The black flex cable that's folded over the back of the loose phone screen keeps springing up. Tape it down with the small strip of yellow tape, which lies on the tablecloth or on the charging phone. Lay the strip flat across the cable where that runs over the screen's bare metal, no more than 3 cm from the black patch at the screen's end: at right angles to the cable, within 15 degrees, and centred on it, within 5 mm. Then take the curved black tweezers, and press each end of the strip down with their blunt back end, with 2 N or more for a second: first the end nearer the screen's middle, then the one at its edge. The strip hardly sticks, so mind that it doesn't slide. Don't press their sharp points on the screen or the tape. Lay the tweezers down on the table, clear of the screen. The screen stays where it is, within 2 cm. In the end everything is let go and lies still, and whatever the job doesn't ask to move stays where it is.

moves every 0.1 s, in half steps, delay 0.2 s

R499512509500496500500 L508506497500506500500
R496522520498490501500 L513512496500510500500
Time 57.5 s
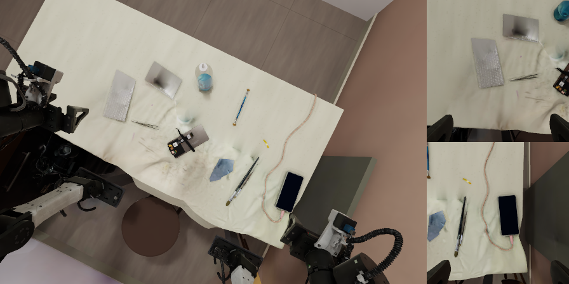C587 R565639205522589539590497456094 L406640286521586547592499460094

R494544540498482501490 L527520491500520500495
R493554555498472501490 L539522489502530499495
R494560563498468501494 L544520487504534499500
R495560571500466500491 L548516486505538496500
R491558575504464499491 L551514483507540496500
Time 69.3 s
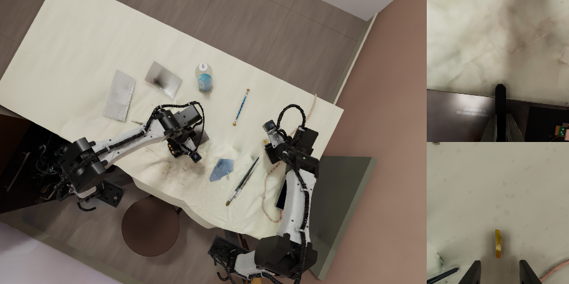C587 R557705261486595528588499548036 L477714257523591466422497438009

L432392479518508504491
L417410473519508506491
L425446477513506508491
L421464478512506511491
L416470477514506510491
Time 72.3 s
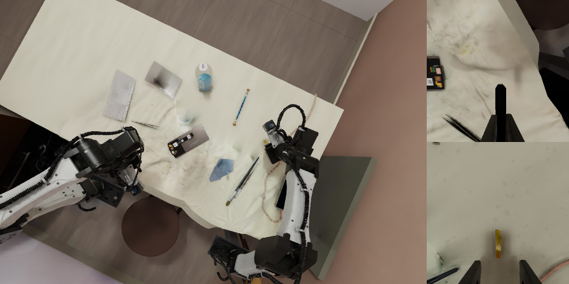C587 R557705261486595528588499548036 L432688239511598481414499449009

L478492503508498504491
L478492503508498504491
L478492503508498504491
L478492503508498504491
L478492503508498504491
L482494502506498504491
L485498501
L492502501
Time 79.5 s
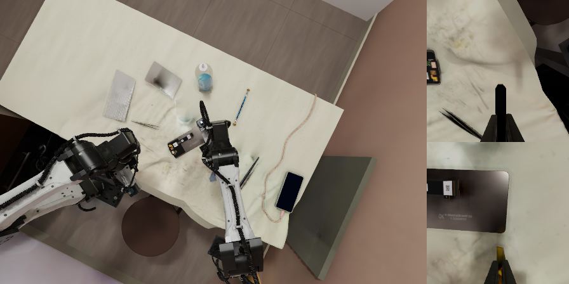C587 R496705262482596521584504554004 L429687239509598484414500449009

R450484515507514496496
R440490516506514494496
R455496511504512494496
R462504506502512493496
R475508506502514493496
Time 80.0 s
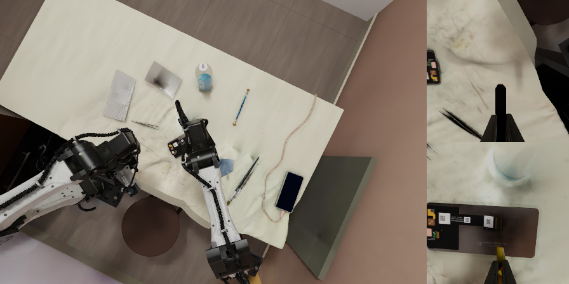C587 R480701264481595525583502555004 L429687239509598484414500449009

R477510512502514493496
R478508510502512493496
R479506507502510493496
R487502506504510492496
R500500506504512492496
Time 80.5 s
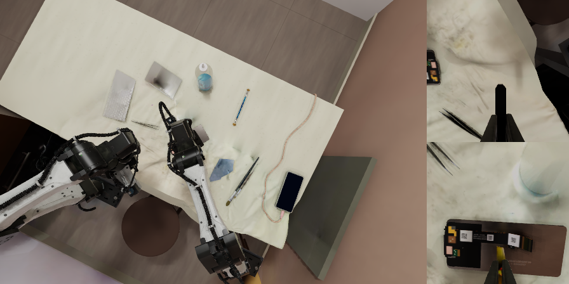C587 R472704265482595524584502554004 L429687239509598484414500449009

R507506508504512494496
R510510509504512494496
R510514511504510494496
R508520510504510494496
R508520510504508494496
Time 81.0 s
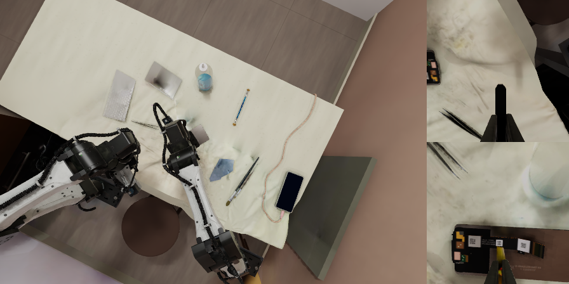C587 R470705264483596524585502553004 L429687239509598484414500449009

R508514510504508494496
R510510509506508494496
R510508511507508496496
R510506511507508496496
R511506509504508494496
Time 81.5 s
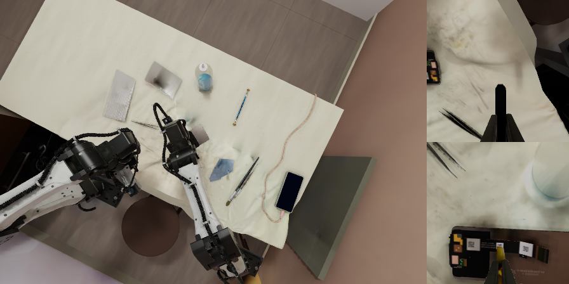C587 R470706264483596524585502553004 L429687239509598484414500449009

R511508507504508494496
R511508507504508494496
R511508507504508494496
R513506506504508494496
R513508506504508494496
R510508505503508495496
R509508503503506495496
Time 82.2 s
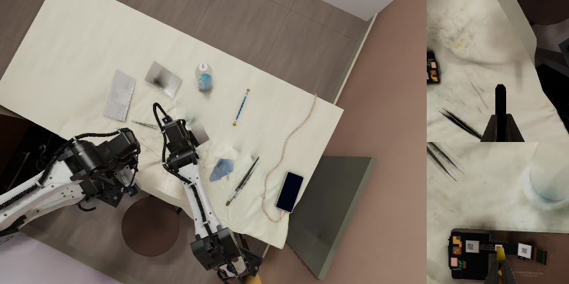C587 R470706265483595525585501553004 L429687239509598484414499449009

R509508503503506497496
R509506503503506497496
R509508501503506497496
R509508501503506495496
R509506501503506495496
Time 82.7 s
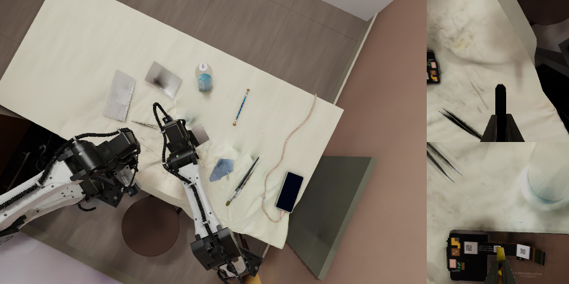C587 R470706265484595525585501552004 L429687239509598484414499449009

R509506501503504495496
R509506501501504497496
R509504501501504497496
R509504501501504497496
R509504501501504497496
R509506501501504497496
R509506501501504497496
R509504501501504497496
R506512504501506497496
R504516507501506497496
R501522508501506497496
R499524509503506497496
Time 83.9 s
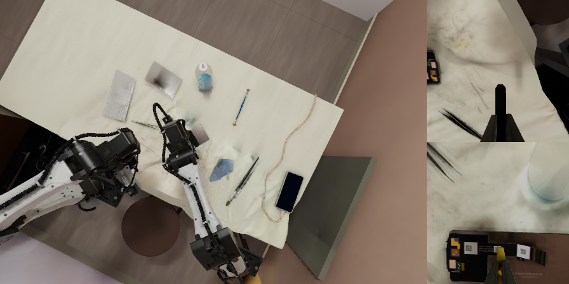C587 R470707265484595525586501552004 L429687239509598484414499449009

R499522509503506497496
R501518508503504497496
R503514508503504497496
R504510507503504497496
R506506504503504497496
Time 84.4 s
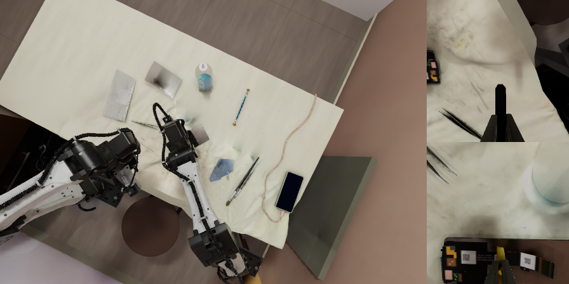C587 R469711266485596525586501551004 L429687239509598484414499449009

R506504504503504497496
R506504504
R506504504
R506504504
R505504503
R505504503
R505504503
R505504503
R505504503
R505504503
R503504501
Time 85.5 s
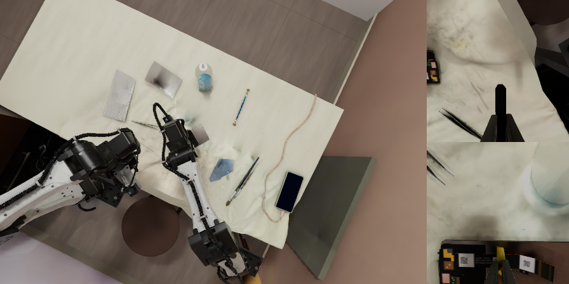C587 R469711266485595526587500550004 L429687239509598484414499449009

hold
hold
hold
R504508499
R508516497496500499496
R507520496
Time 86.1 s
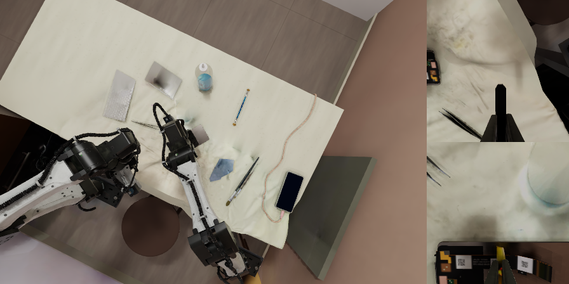C587 R470711267486595527587499549004 L429687239509598484414499449009

R507522496495500497496
R506514498
R506508498
R504504499497500499514
R504502501498500501506
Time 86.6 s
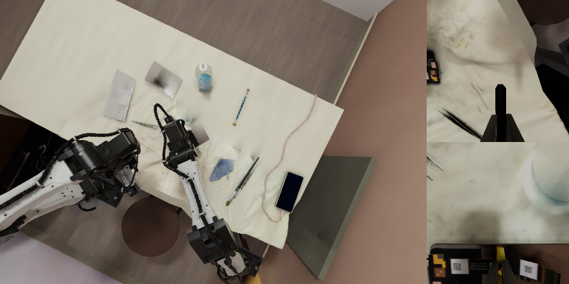C587 R470714266487596525587499549004 L429687239509598484414499449009

R504502501
R504502501
R504500501
R504500501
R504500501
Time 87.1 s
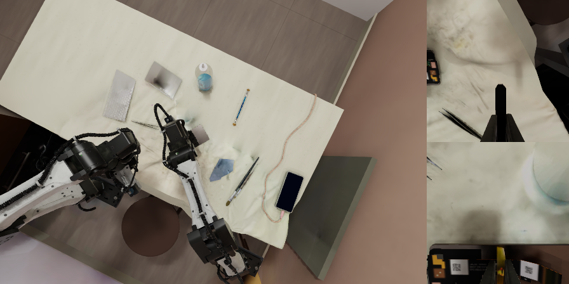C587 R470714266487596525587499549009 L429687239509598484414499449009

R504502499498500501507
R504502501498500501507
R504500499498500501505
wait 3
R502496499
R501490497
R501460497
R501430497
R518410492503498501500
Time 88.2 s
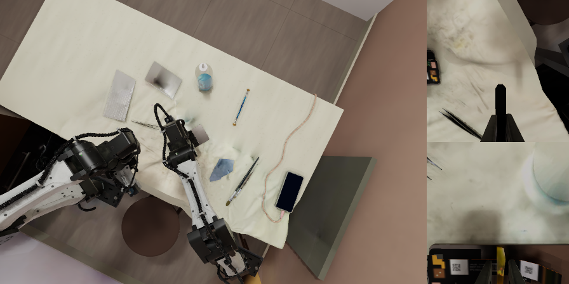C587 R470714266487596524587499549016 L429687239509598484414499449009

R535398486506498504500
R552390474508498504500
R571394468511498507500
R578406463513496508500
R580424461513494508500
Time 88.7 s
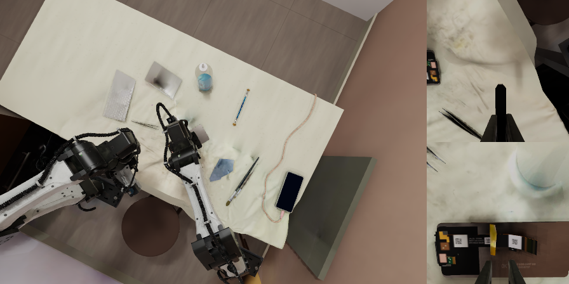C587 R477704263488596525588498547016 L429687239509598484414499449009

R552438478514492510500
R545438485518490511500
R547436482521490512500
R561432473521490512500
R548432486521492512500
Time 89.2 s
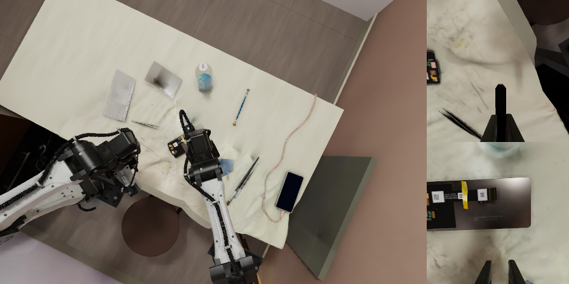C587 R492699255488596525589499546016 L429687239509598484414499449009

R547432488523490511500 L508502504
R547436482523488511500 L516506509503500501491
R559438469521488512500 L522506516
R546438480520490510500 L525502517
R533442487520490510500 L547502533512500498491
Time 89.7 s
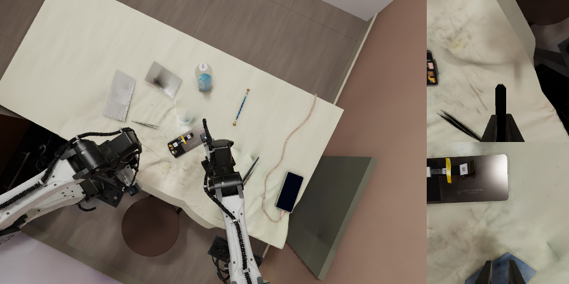C587 R505694249485594530589500545016 L429689239506598482414496449009

R523448488520488508500 L572504550518500496491
R524454483518488509500 L589508559520500497491
R518456490517490507500 L596510565522498497491
R504456499517490507500 L596508565524498496491
R490462501515488506500 L598508566524498496491
